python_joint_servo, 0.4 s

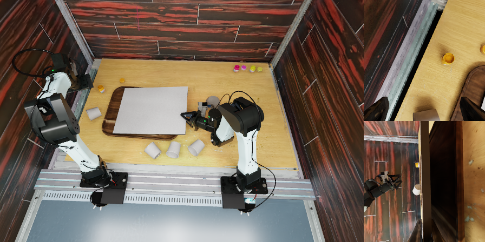R joints 27 120 28 81 -34 80, 321 -30 65, 46 87 -17, -3 -18 -98, 10. L joints 22 100 78 -34 0 0, 416 478 151, 51 22 -83, 39 -92 0, 87. Camera -190 -31 886, 50 1 -86, 3 -100 1
right.servo_j([0.476, 2.096, 0.487, 1.408, -0.593, 1.392])
right.gripper.move(0.010)
left.servo_j([0.391, 1.738, 1.363, -0.600, 0.001, -0.004])
left.gripper.move(0.087)

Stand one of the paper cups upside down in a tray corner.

right.servo_j([0.460, 1.884, 0.475, 1.345, -0.624, 1.539])
right.gripper.move(0.000)
left.gripper.move(0.088)
